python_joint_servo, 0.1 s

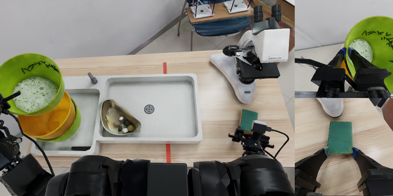R joints -17 29 -2 64 39 -3 12, 241 -341 16, 75 -22 -62, -28 -96 0, 55. L joints 1 -56 -58 89 -46 -4 69, 252 538 368, 71 47 -53, 53 -85 -4, 4. Camera -4 10 864, 43 9 -90, 2 -100 -9
right.servo_j([-0.297, 0.514, -0.032, 1.114, 0.680, -0.049, 0.207])
right.gripper.move(0.055)
left.servo_j([0.024, -0.980, -1.004, 1.553, -0.801, -0.074, 1.198])
left.gripper.move(0.004)

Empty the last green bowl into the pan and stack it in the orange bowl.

right.gripper.move(0.013)
left.servo_j([0.048, -0.946, -1.026, 1.495, -0.791, -0.073, 1.212])
left.gripper.move(0.000)
